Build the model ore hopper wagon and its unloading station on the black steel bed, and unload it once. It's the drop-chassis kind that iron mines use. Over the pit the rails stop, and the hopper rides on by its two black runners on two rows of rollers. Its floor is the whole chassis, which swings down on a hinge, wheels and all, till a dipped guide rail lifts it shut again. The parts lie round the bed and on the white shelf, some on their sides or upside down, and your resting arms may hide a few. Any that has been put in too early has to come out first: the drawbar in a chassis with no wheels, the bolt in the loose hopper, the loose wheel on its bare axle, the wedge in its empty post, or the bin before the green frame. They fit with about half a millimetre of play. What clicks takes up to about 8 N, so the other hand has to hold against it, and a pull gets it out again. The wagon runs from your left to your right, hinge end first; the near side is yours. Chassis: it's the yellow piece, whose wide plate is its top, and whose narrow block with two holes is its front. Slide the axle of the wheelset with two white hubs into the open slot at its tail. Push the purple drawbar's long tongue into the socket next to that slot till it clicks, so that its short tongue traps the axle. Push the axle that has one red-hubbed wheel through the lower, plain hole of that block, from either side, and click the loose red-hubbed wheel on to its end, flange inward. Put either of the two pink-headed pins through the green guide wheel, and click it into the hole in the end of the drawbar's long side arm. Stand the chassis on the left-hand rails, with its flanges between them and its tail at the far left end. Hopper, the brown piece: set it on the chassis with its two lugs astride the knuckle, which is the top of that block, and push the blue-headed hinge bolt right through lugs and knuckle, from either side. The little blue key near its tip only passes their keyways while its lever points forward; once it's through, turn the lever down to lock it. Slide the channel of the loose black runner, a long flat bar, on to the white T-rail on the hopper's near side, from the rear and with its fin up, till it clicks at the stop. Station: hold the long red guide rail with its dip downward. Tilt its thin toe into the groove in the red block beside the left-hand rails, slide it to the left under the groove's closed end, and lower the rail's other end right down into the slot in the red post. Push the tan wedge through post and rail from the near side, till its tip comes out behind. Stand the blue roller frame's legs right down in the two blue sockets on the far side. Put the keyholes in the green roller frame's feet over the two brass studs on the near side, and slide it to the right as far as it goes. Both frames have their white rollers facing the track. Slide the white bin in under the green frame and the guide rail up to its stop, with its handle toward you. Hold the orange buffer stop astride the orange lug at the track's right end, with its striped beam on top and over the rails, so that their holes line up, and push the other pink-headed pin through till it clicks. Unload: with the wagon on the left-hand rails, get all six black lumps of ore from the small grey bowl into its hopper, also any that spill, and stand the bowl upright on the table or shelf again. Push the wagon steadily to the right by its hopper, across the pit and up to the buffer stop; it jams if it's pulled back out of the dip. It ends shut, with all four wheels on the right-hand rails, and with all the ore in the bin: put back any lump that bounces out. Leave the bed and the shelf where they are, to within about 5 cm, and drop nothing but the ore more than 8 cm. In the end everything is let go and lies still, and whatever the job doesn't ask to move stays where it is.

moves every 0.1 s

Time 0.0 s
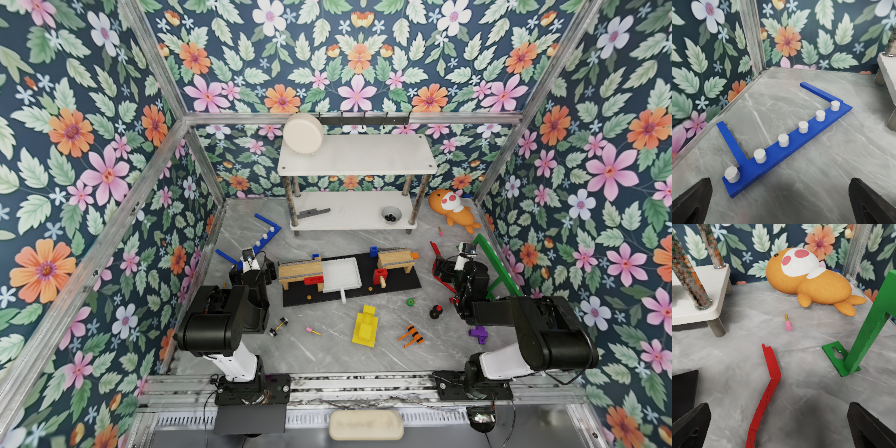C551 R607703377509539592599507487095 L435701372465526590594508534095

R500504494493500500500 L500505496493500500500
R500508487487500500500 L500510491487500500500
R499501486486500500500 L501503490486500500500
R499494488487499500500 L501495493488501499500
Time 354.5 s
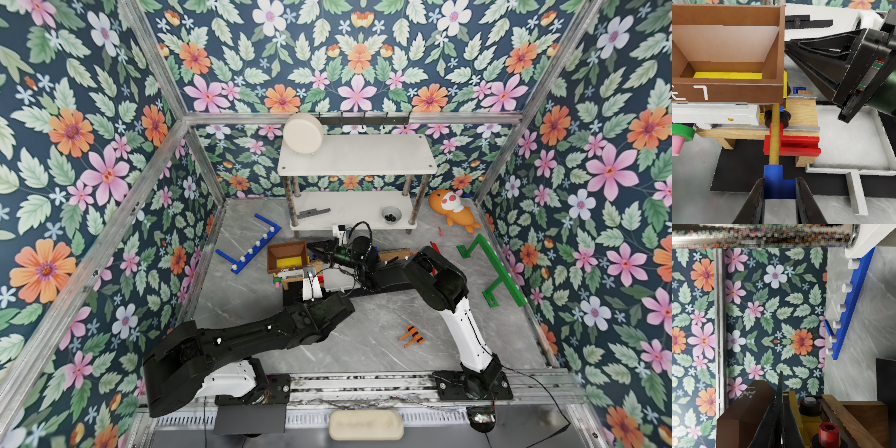C551 R483689380406499533499600500005 L489691345485552584598500518023

L503500505
L503499506
L503499506
L501500505
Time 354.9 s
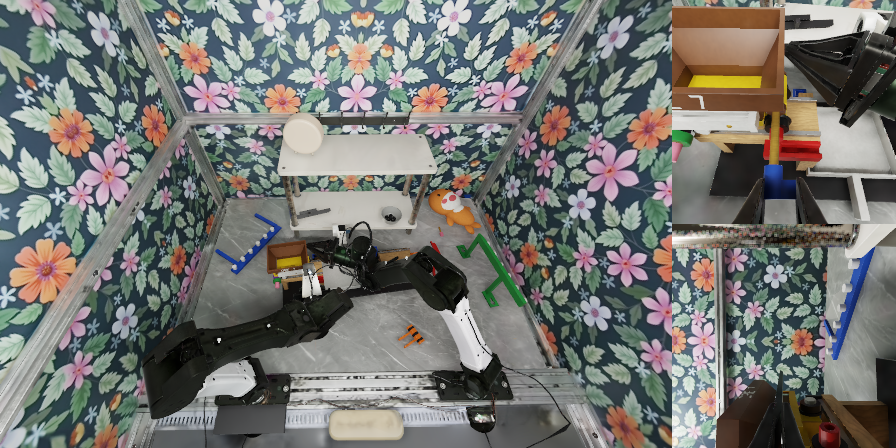C551 R483689380406499533499600500005 L489691346485553584598500518023

L499500505501500500490
L499500504
L500500502
hold
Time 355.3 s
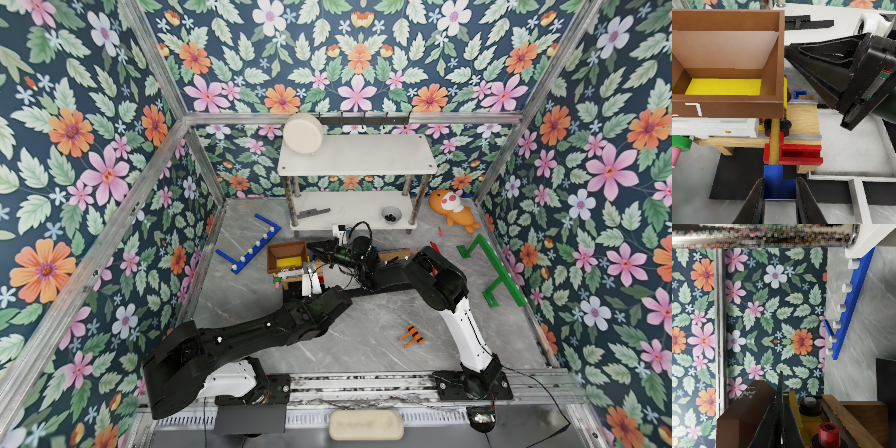C551 R483689380406499533499600500005 L489691347485553584598500518023

hold
hold
L500499503501500498490
L500497506
L502497510502500497490
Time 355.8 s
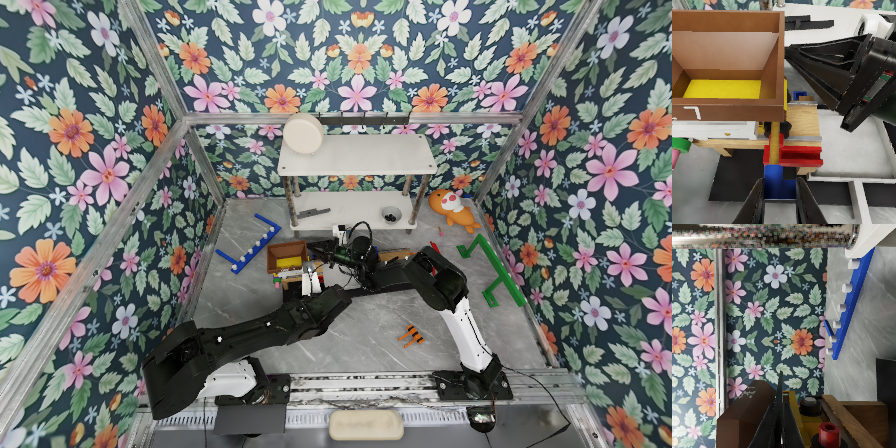C551 R483689381406499533499600500005 L489691348485553583598500518023

L504496512502501497490
L503496514502501497490
L502496514502501497490
L502496515502500497490
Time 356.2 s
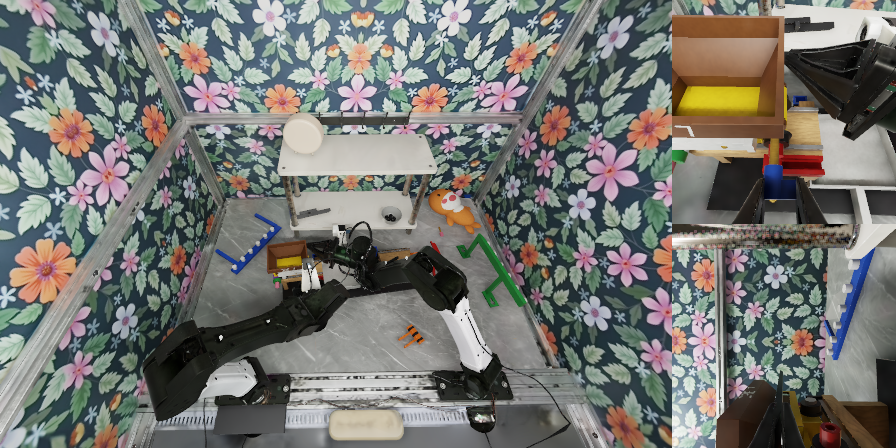C551 R483689381406499533499600500005 L488691351485553583599500517023

L502496514502500497490
L501496515502500497490
L501496514502500497490
L501496514502500498490
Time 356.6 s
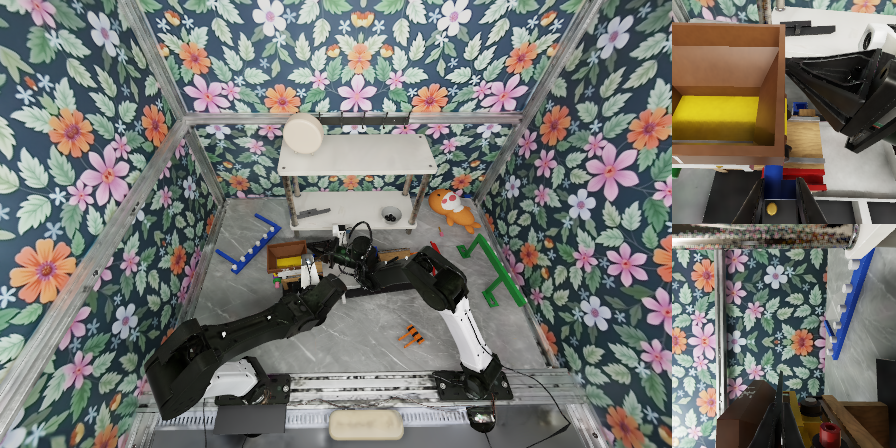C551 R483689381406499533499600500005 L487691354485553584598499518023

L501496514
L501496510
L500496510
L499496511501499498490
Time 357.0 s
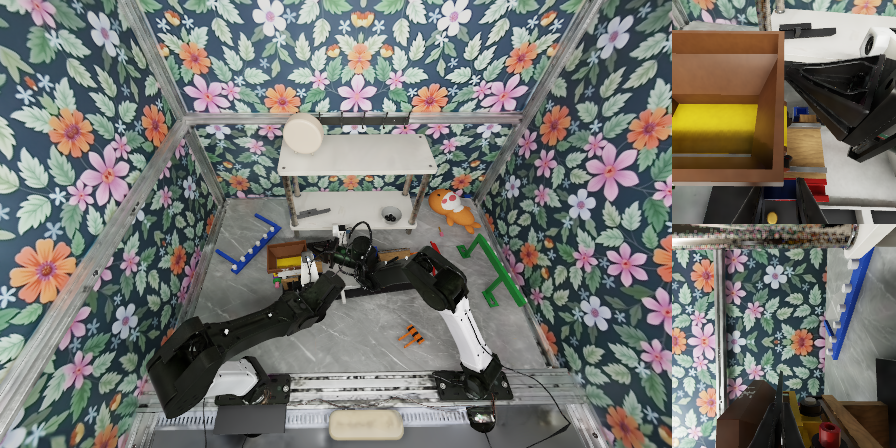C551 R483689381406499533499600500005 L487691356485553584599500517023

L499496510
L499497508
L499496506
L501498503
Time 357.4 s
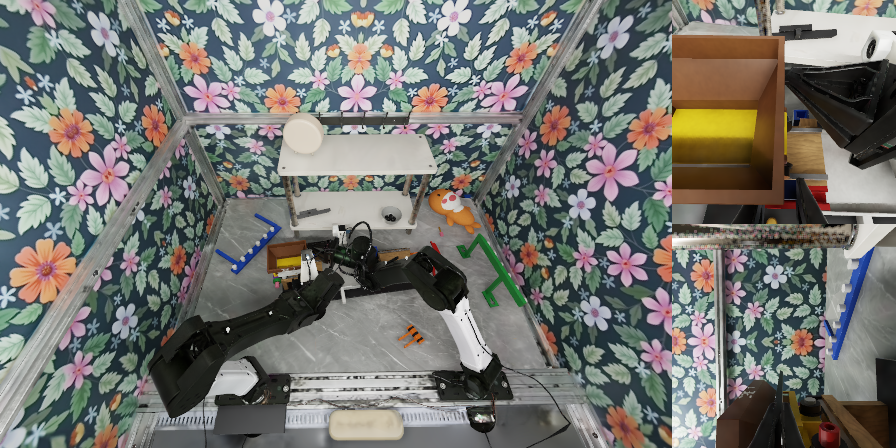C551 R483690381406499533499600500005 L487691357485553584598500517023

L502500500499500499490
L502500500
L502500500
hold
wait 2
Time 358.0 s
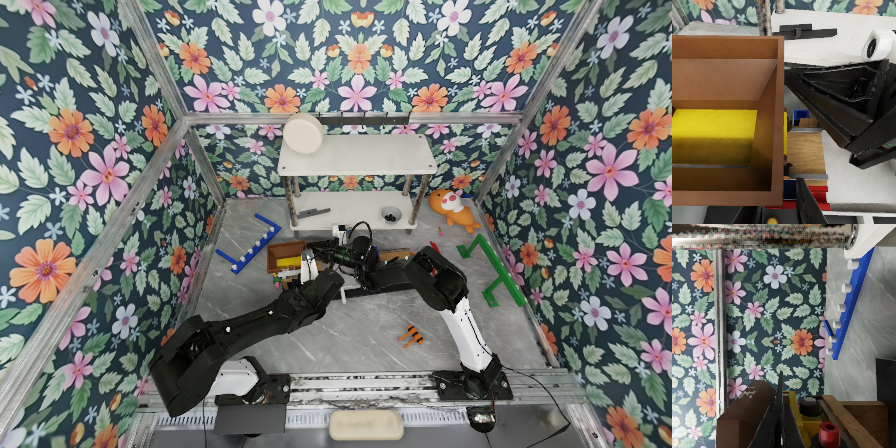C551 R483690381406499533499600500005 L487691357485553584598500517023

hold
hold
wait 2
L501498497501500499490
L501497495502499499490
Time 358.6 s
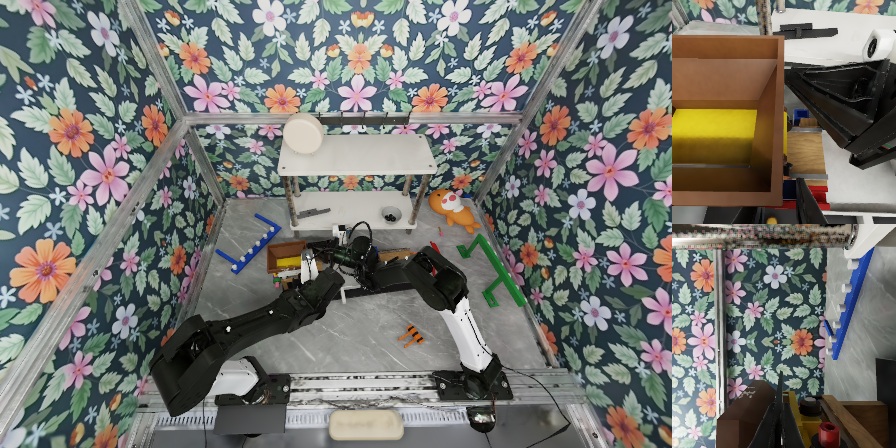C551 R483690381406499533499600500005 L487691357485553583598500518023

L500495499503498499490
L497494503503498499490
L497494504503498499490
L497494506503498499490
L497495508503498500490
L497495508503498500490
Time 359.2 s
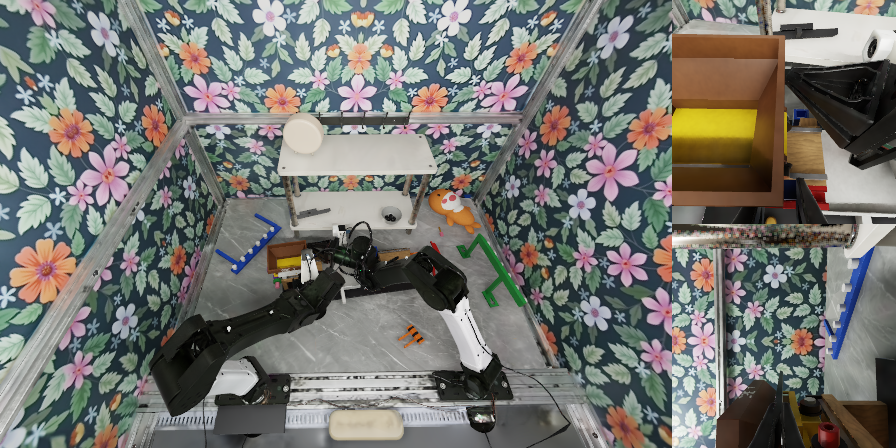C551 R483690381406499533499600500005 L487691357485553583598500518023

L497495507503498500490
L497495507503498499490
L498497505502499500490
L499499503501500500490
L499501501500501501490
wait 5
L498500503
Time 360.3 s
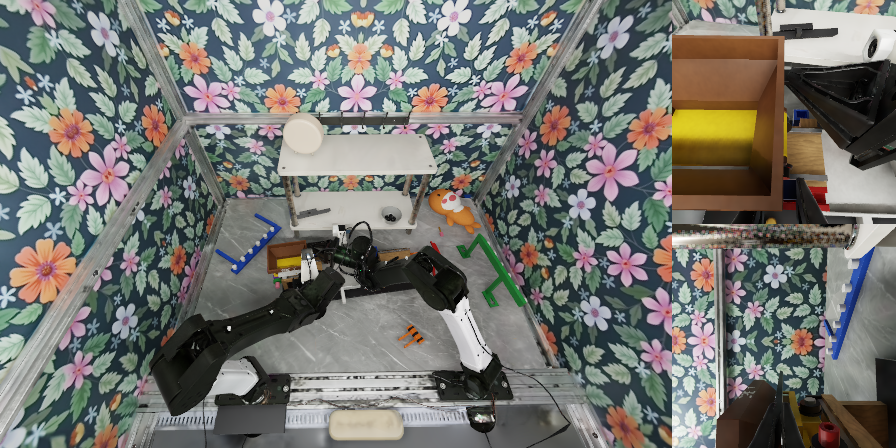C551 R483689381406499533499600500005 L487691358485553583598500518023

L497500504
L495501503500499502490
L493501501500498504490
L491501500499498511490
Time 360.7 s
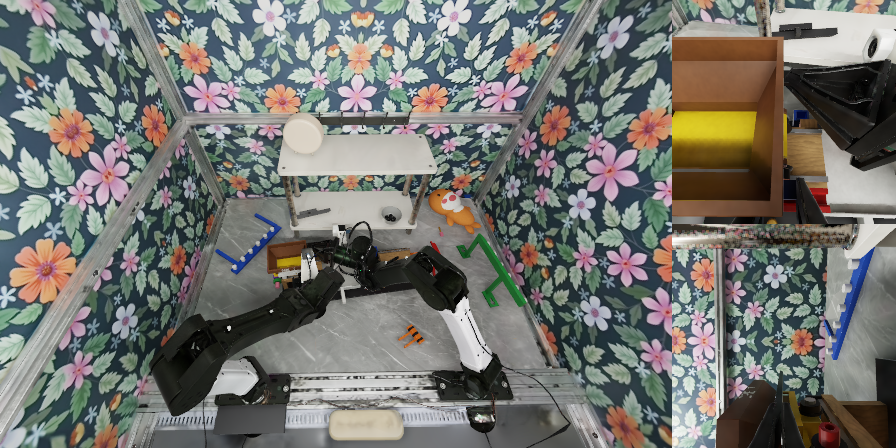C551 R483689381406499533499600500005 L487691358485553583598501517023

L490501499498498519490
L487501498497497526490
L485500497496496529490
L485499497496496528490
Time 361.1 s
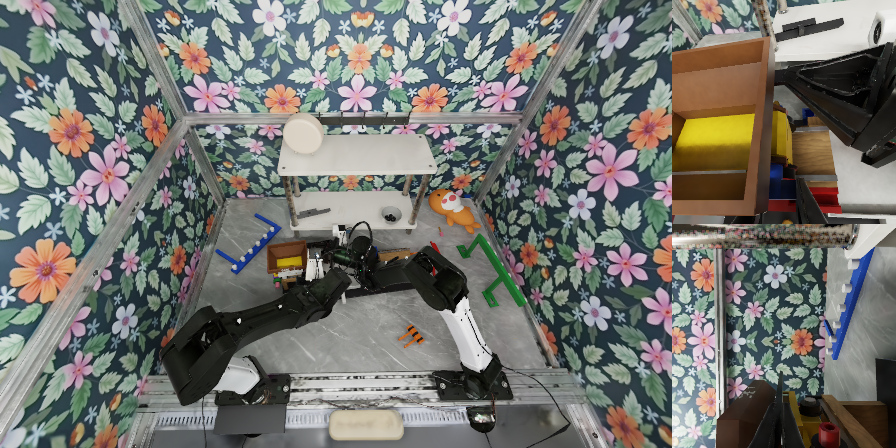C551 R483689381406499533499600500005 L487692358476552582597519517023

L485498497496497528490
L489499498498497522490
L491499500499498516490
L494499501499498512490
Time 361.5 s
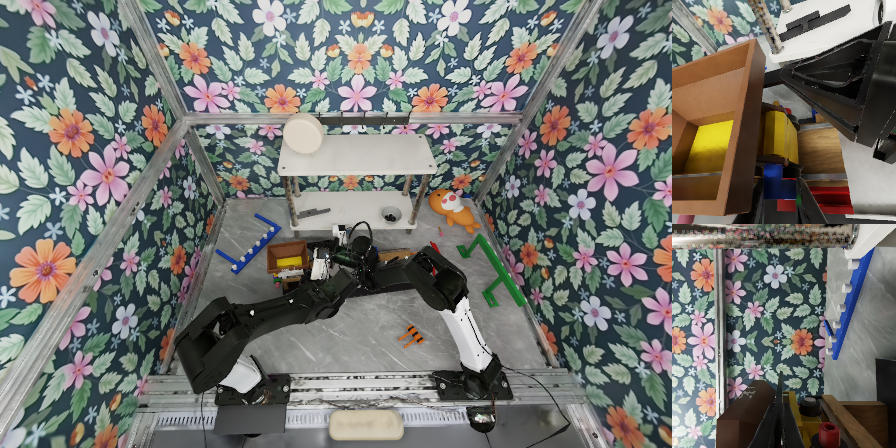C551 R483689381406499533499600500005 L487692358468550580593534516023

L497499501499499509490
L500499502500499507490
L500500502500499505490
L500499502500499504490
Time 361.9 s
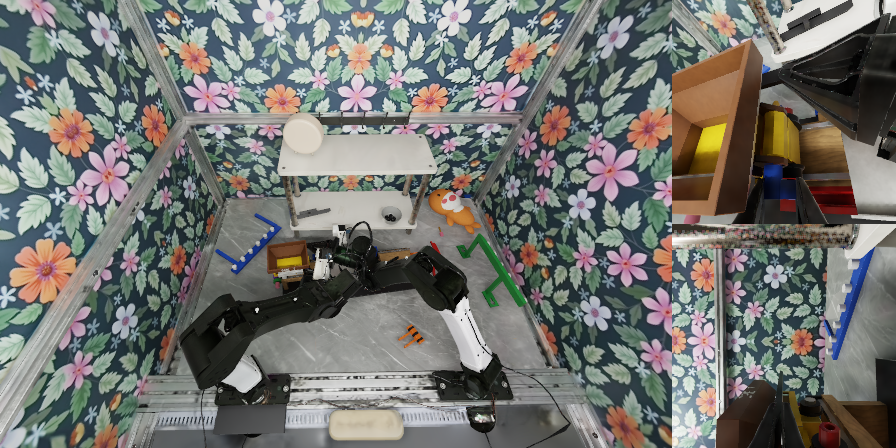C551 R483689381406499533499600500005 L487693358465549580591540515023

L500499501
hold
hold
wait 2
R500500500499500500536
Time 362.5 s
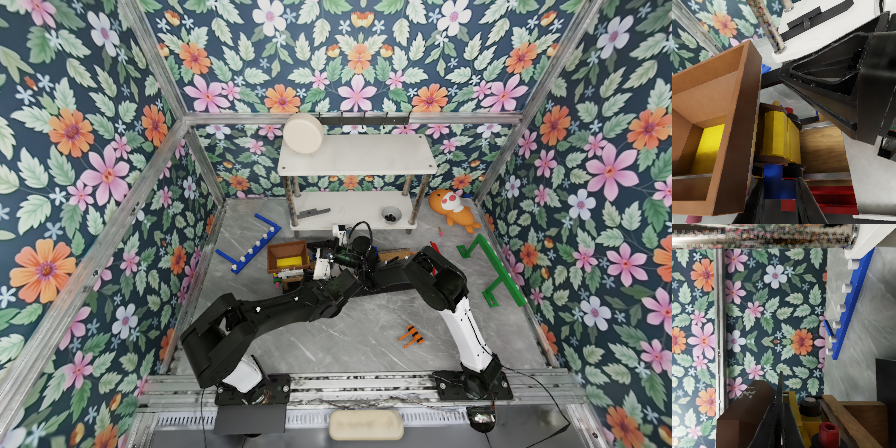C551 R483690381406499533499600500010 L487693358464549579590541515023

R500500500499500500536
R499498499499499501524
R498494497499498503500
R503492494499497504500
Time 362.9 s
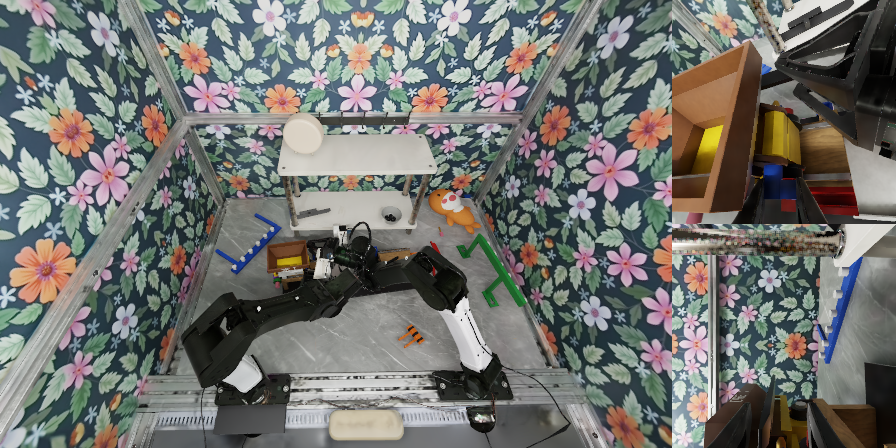C551 R484692382406502535502600501039 L487693358464549579590541515023

R508491493499497504500
R511485490501496505500
R513474488505495508500
R521472484505495507500
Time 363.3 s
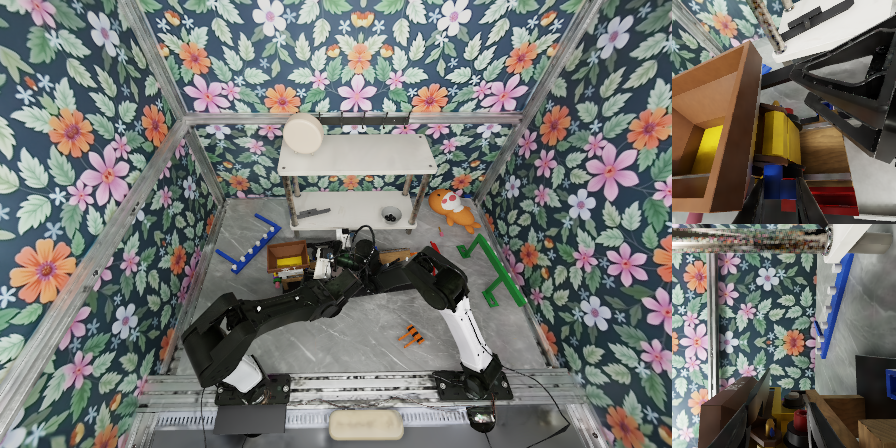C551 R487694379406501534501600500039 L487693358464549579590541515023

R526470482505495507500
R526469483505495507500
R522471488504496506500
R517469491504497506500
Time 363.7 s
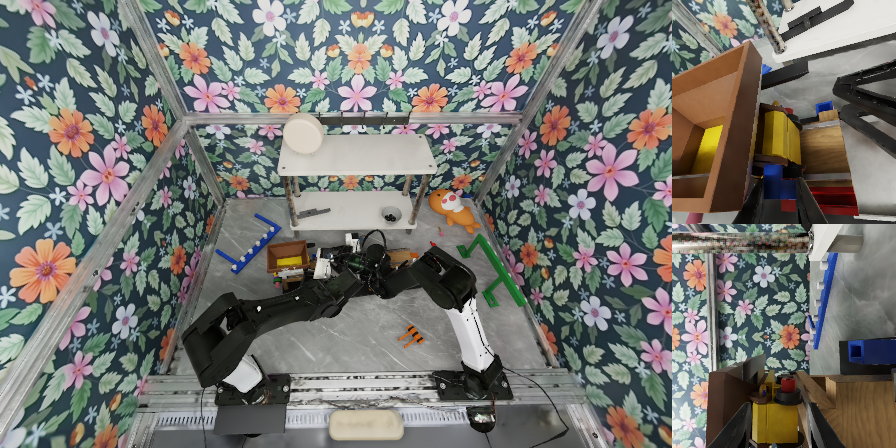C551 R495696376406503533503600498039 L487693358464549579590541515023

R513467492504498506500
R510467494504499506500
R509468495504499506500
R508471496504499506500
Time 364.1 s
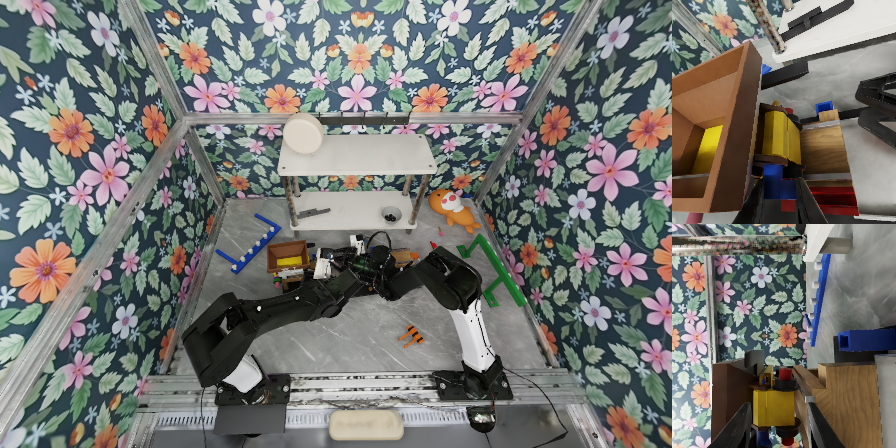C551 R499697375406505534504600497039 L487693358464549579590542515023

R509471497504499506500
R509471498504499506500
R507470498504499506500
R504468497504498506500
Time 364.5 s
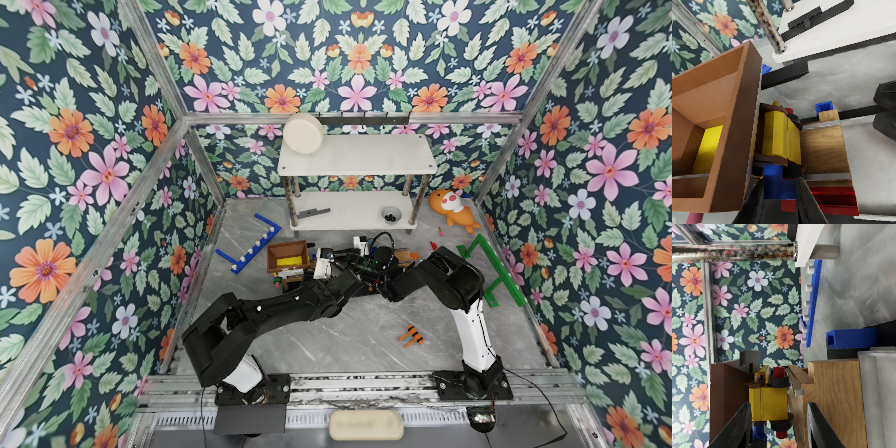C551 R502698375407507535505600495039 L487693358464549579590542515023

R501467497505498507500
R500467497505498507500
R500469497505498507500
R500469497504498506500
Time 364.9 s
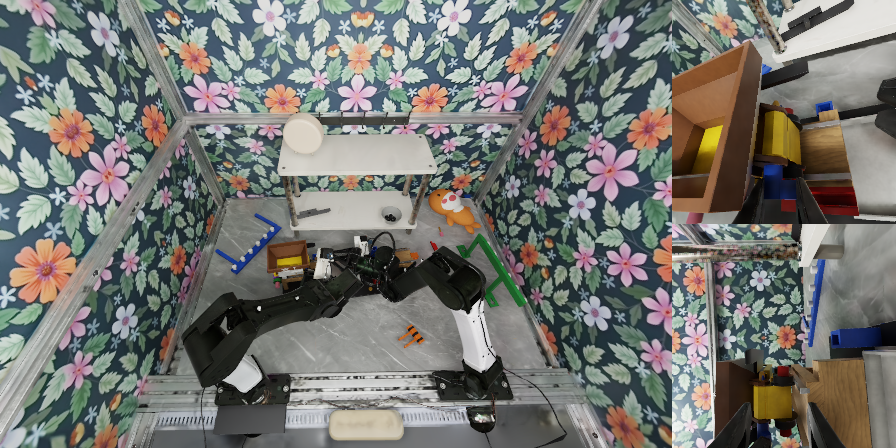C551 R502696374406505535504600496039 L487693358464549579590542515023

R500472498504498506500
R500480499503498504500
R500493500
hold
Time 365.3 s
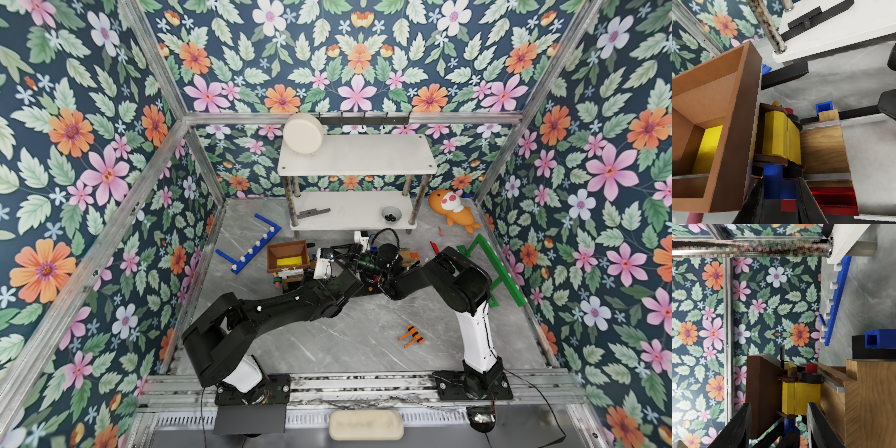C551 R502689374406499533499600500039 L487693358464549579590542515023

R499503501
R499503501
R499503501
R499503501
R499502501
R499502501
R499502501
R499502501
R499502501
R499502501 L500500501500500507490
R500502501 L500500501499500514490
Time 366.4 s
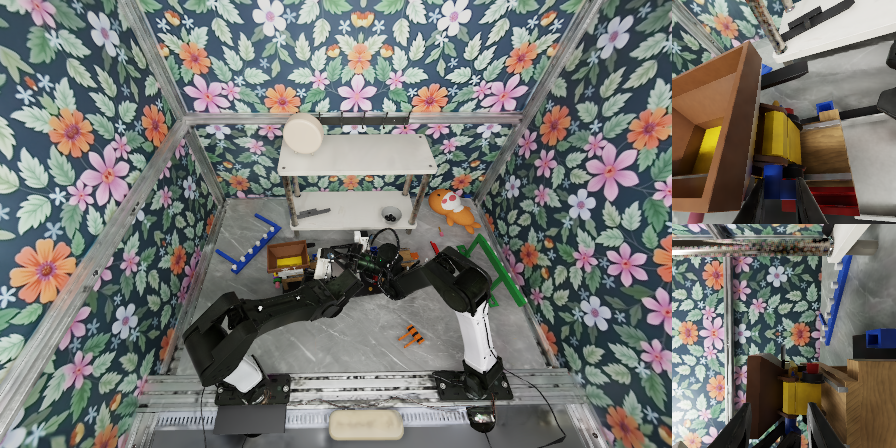C551 R502689374406499533499600500039 L487693358462548579588544515023

R500503501 L500500501497500521490
R500503500 L499500501497500523490
R500502500 L499500501496500524490
R500502500 L499500501496500524490
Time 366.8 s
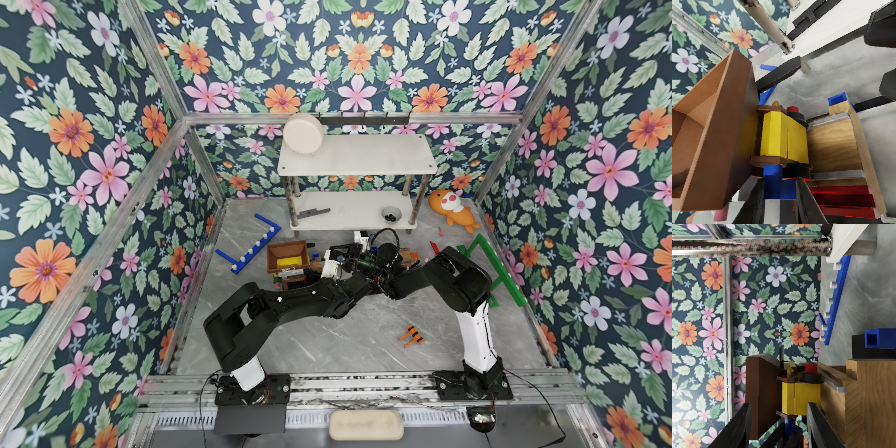C551 R502689374406499533499600499039 L487693358451541577575565513023

L499500501496500524490
L499500501497500523490
L499500501499499515490
L500499501500499508490
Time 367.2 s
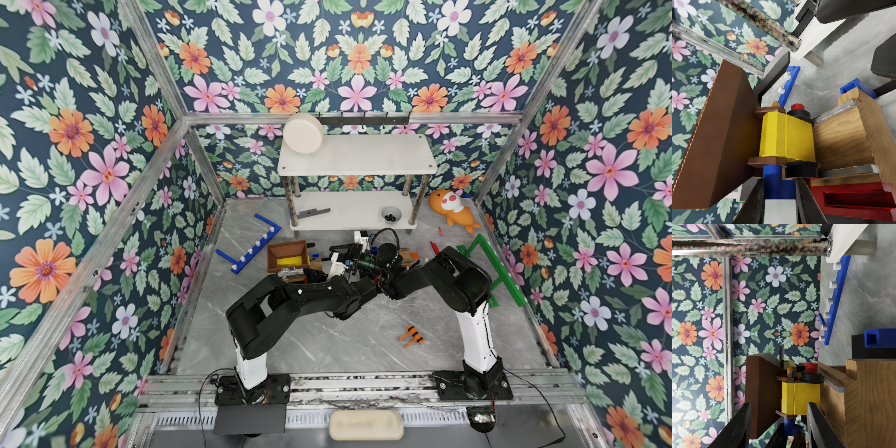C551 R502689374406499533499600499039 L487694358443532576557582508023

L500499501501499501514
L500499501502499499506
L498499497501499500500
L493499490499499503500
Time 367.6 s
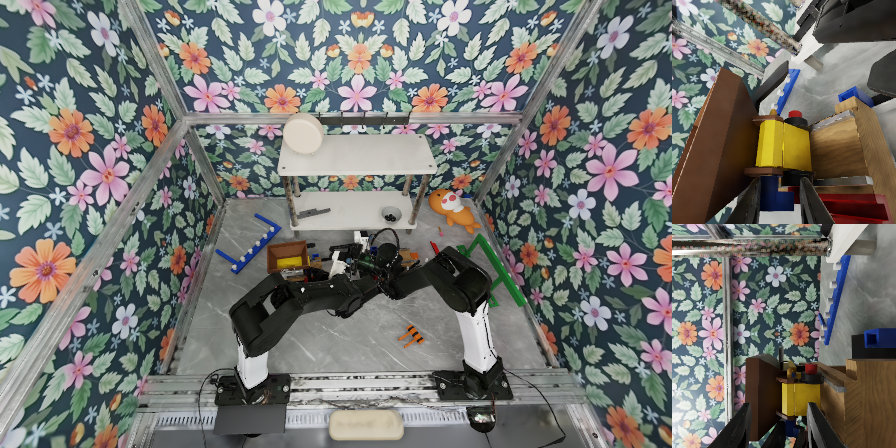C551 R502689374406499533499600499039 L488694359443532576560579512029

L493499487498499504500
L494499486497500505500
L494498486497500505500
L495498486497500505500
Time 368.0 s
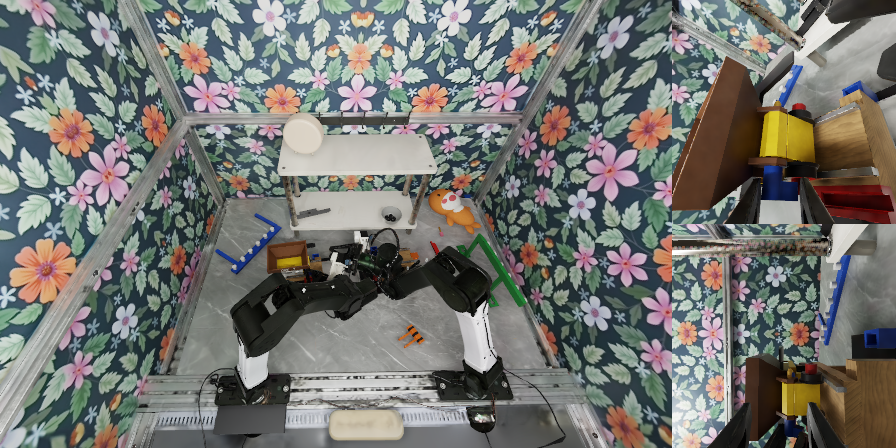C551 R502689374406499533499600500039 L487694358442531575560579513029

L495498485497500506500
L494498484497500506500
L494498485496500506500
L496498487497501505500
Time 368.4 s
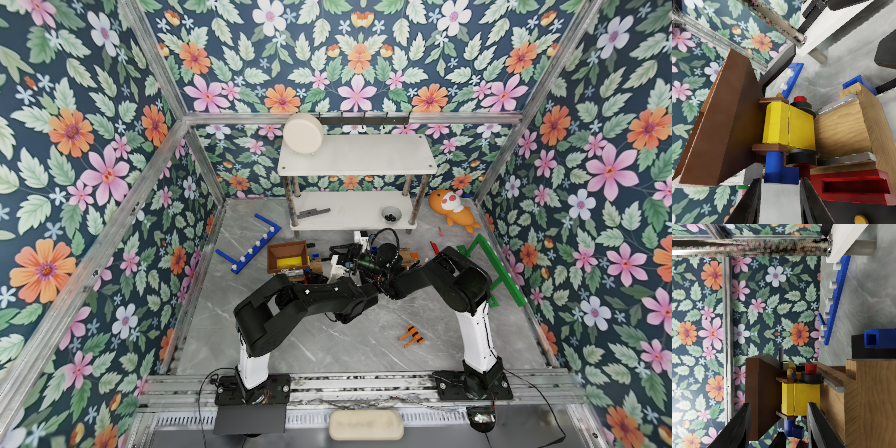C551 R502689374406499533499600500039 L487694355442531575559579514029

L499499489497502504500
L501500490498502503500
L500500491497502504500
L497500492497501504500
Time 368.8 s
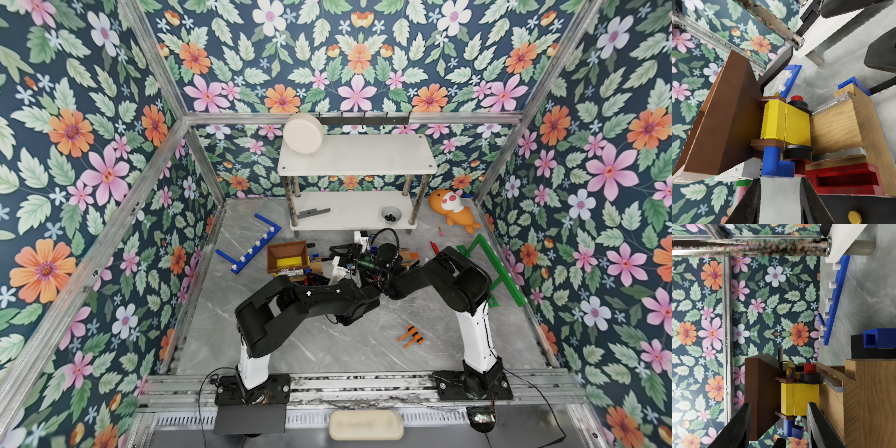C551 R502690374406499533499600500039 L489694355443531576560578514029

L496499492497501505500
L496499492497501505500
L496499492496501505500
L495499493496501505500
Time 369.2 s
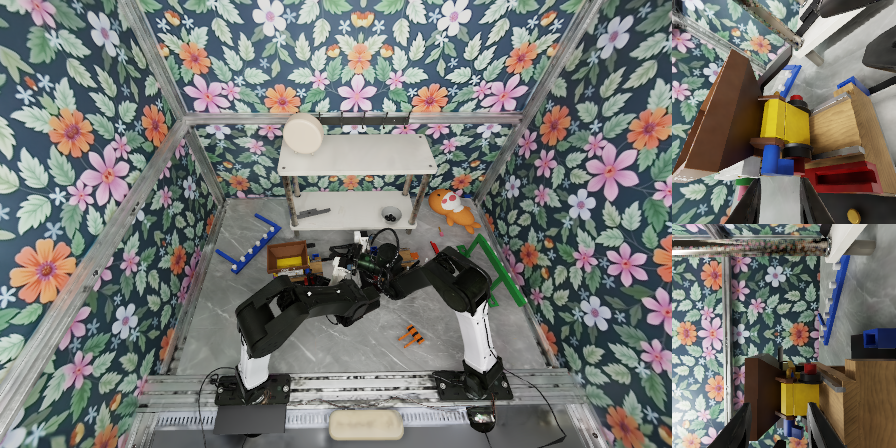C551 R502690374406499533499600500039 L489694354443531576560579514029

L495499494496501505500
L495500495497500504500
L496500496498500503500
L497500497
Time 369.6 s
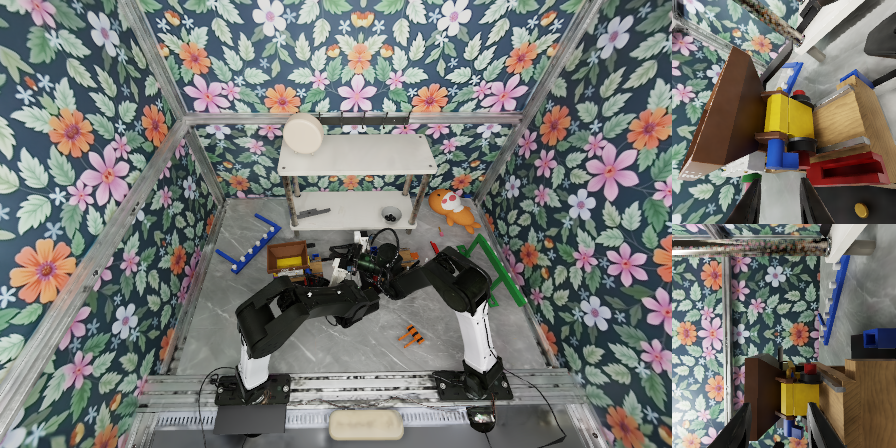C551 R502690374406499533499600500039 L488694353442530576557581511029

L498501498
hold
hold
hold
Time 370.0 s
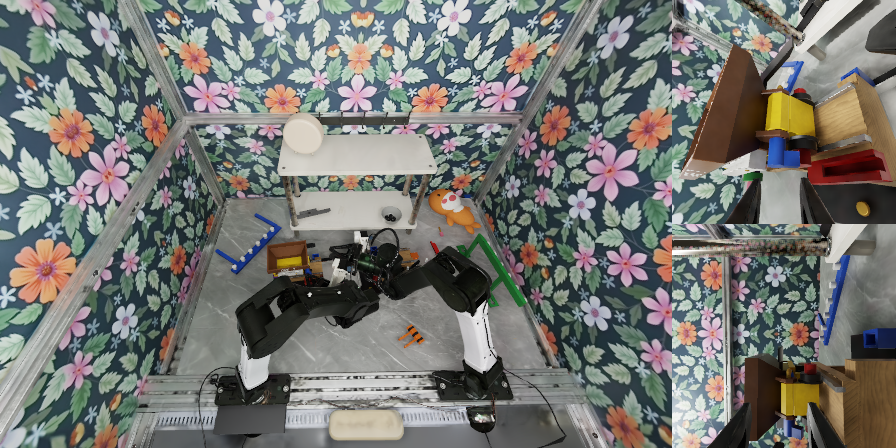C551 R502690374406499533499600500039 L488694353442530576557581511029

L503501500500501500471
L507500501501503500471
L509500501501504500490
L510500501500505501500
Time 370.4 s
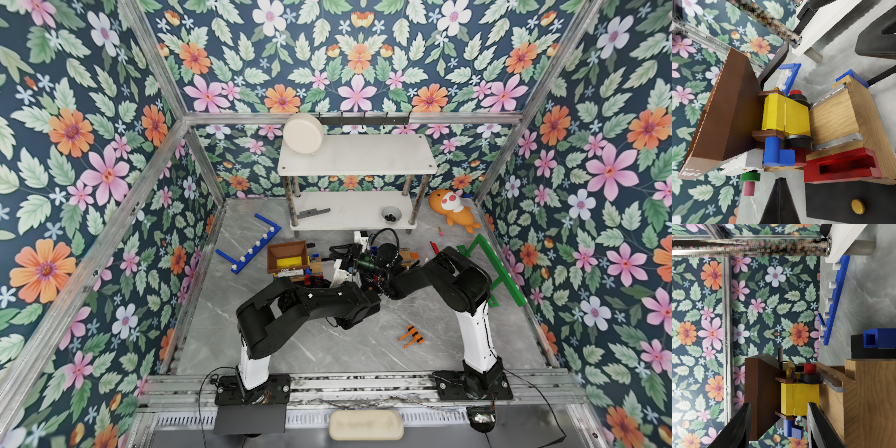C551 R502690374406499533499600500039 L489694352444531577558581510000

L510500503501504500500
L510499504502503499500
L508498511503502498500
L506498510502502499500
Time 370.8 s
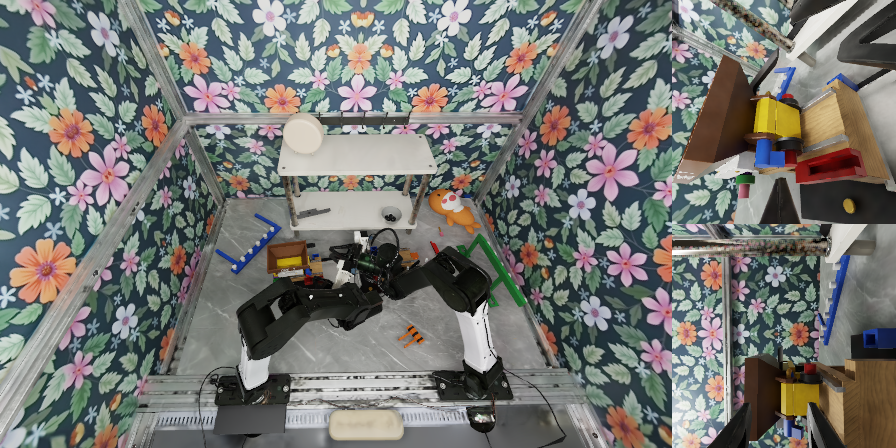C551 R502690374406499533499600500039 L492694353446531578559581508000

L505498509
L503497506
L501496505
L500496504
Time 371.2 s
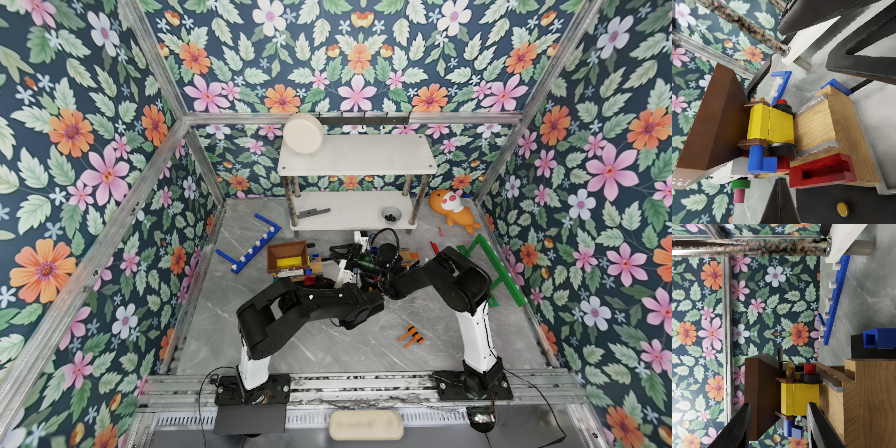C551 R502690374406499533499600500039 L493695354447531579559581507000

L499496504
L499496503
L499496503
L500495502
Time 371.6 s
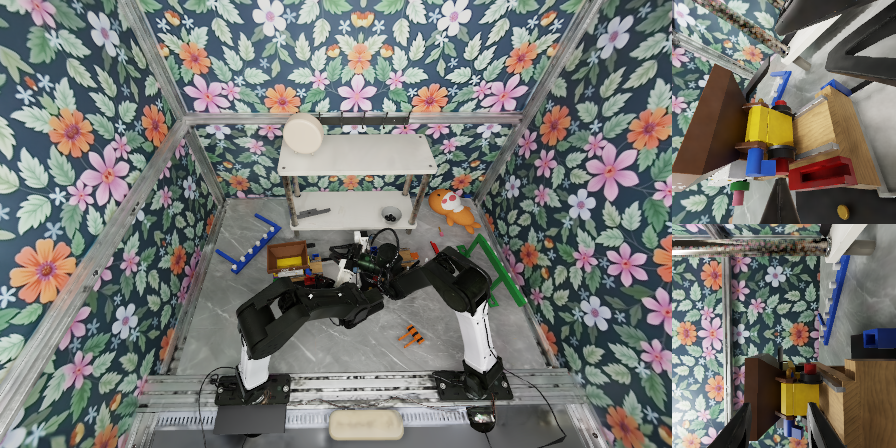C551 R502690374406499533499600500039 L493695354447531579559581507000

L500495501
L500495501
L500496500
L500498500
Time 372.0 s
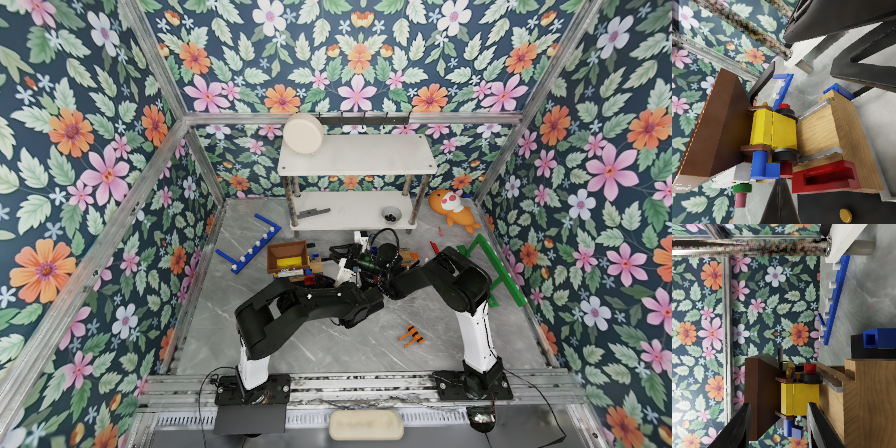C551 R502690374406499533499600500039 L493694355447530580559580508000

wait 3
R507498498499498499500
R514496497498495499500
R521491498498496499500
R523485499498496499500
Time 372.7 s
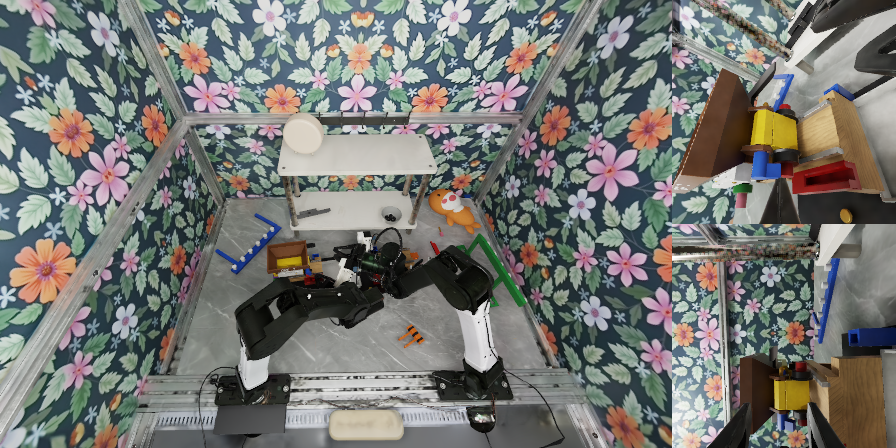C551 R506692375405502532501600497039 L493694355447530580559581508000

R517479498500497500500
R518470501502499502500
R522468505503502503500
R519475504502502502500
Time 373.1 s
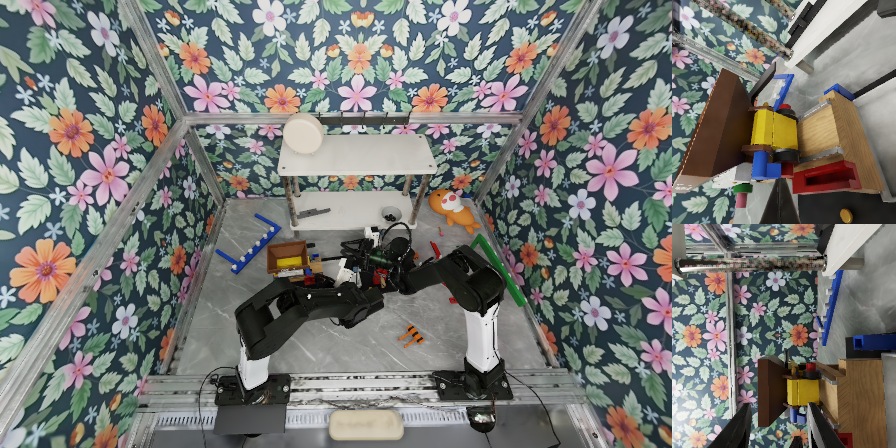C551 R512686378406501534500600499039 L493694355447530580559581508000

R512481501
R504487496
R501490494
R501490494
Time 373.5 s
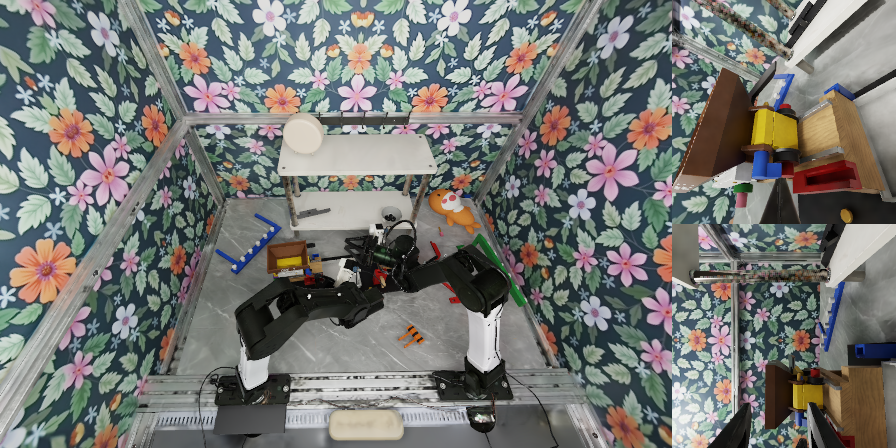C551 R514685379406500535500600499039 L493694355447530580559581509000

R501490494
R501490495
R500492497
R500497499
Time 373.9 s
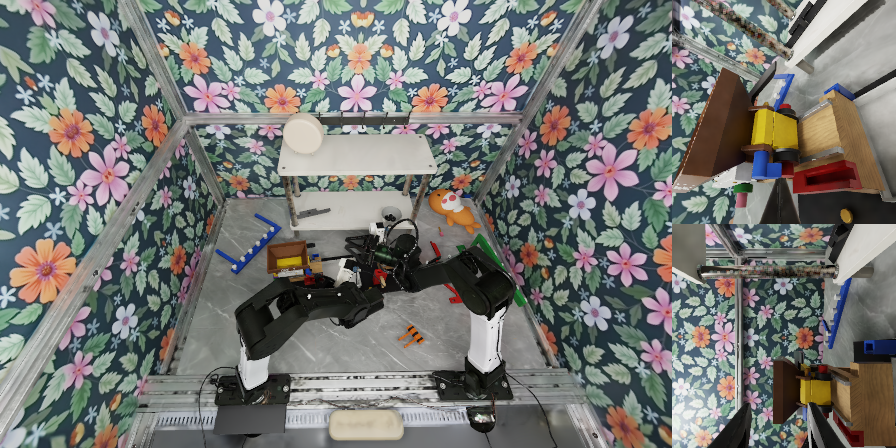C551 R515682378406499534499600500039 L493694355447530580559581509000

hold
R500502500
hold
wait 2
L496499496500499500500
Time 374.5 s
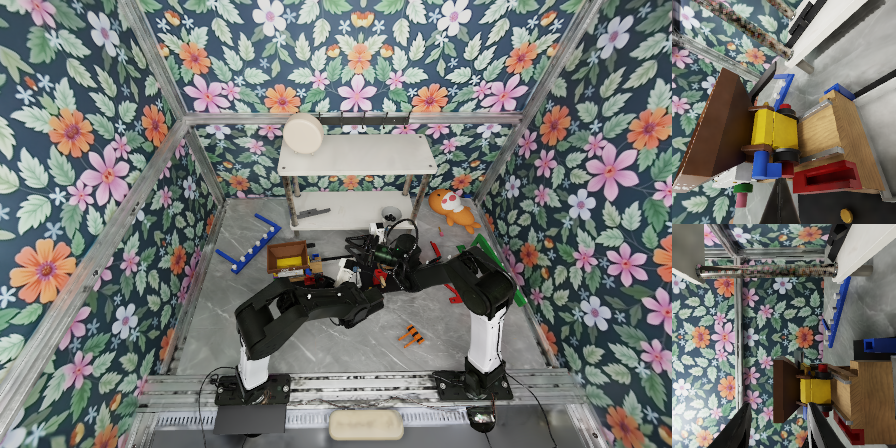C551 R515682378406499534499600499039 L493694355447530580559580509000

L491498493499497501500
L494499494500498500500
L498500498
L503501506501500498500
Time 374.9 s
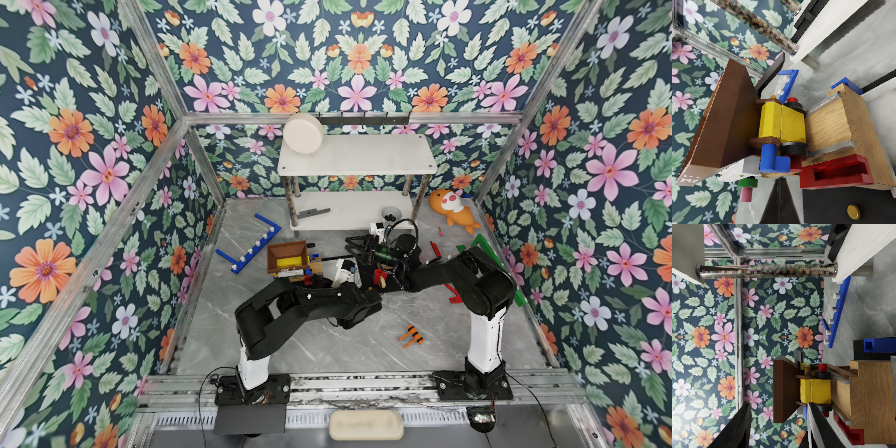C551 R515682378406499534499600499039 L491693354446530578558581510000

L505501512501501498500
L505500515
L503499516
L500498515501500498500
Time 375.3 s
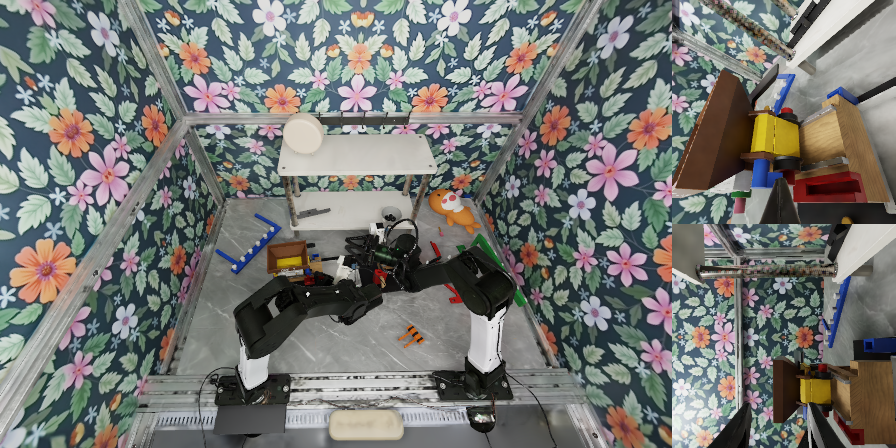C551 R515682378406499534499600499039 L492694357446530579560579510000

L498498513
L495501508
L493505503500500501500
L491506499499500502500
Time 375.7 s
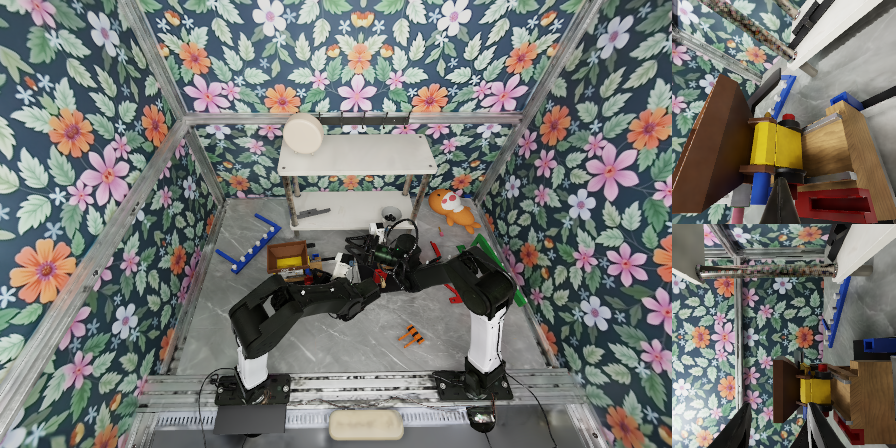C551 R515682378406499534499600499039 L490694359446530579560579511000

L488505497498500504500
L482503493496499506500
L478500489495497508500
L483491478494497509500
